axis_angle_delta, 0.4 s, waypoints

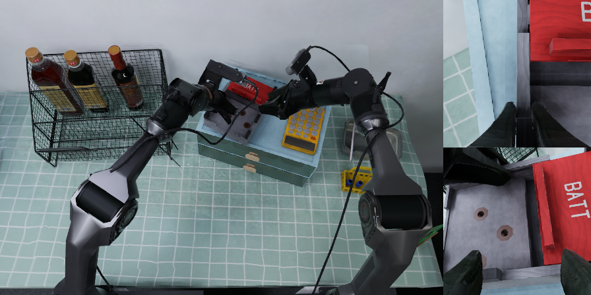R 449 -124 248, 25 72 -65, 82 -51 -26, 50. L 484 1 205, 51 -28 -81, -49 -87 0, 8. Camera -1 1 937, 43 -1 -90, 0 -100 1

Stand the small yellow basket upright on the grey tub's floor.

right position: -0.4 -2.2 2.5; rotation: 0.08 -0.96 -0.28 5.7; gripper: 5.0
left gripper: 0.0
